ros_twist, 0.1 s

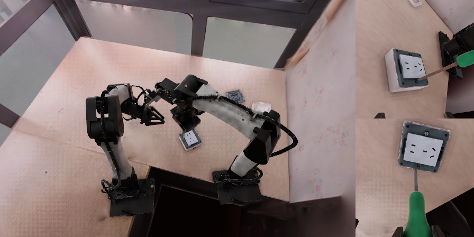R 186 -21 199, 2 3 -100, -85 -52 -4, 25. L 264 72 127, -28 -89 -36, -75 -3 66, 50. Camera -142 23 865, 48 -3 -88, -10 -99 -2

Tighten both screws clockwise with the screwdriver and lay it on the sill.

right_twist: {linear: {x: 0.008, y: 0.008, z: -0.004}, angular: {x: 0.03, y: -0.05, z: 0.03}}
right_gripper: {position: 0.000}
left_twist: {linear: {x: 0.000, y: 0.000, z: 0.000}, angular: {x: 0.00, y: 0.00, z: 0.00}}
left_gripper: {position: 0.050}
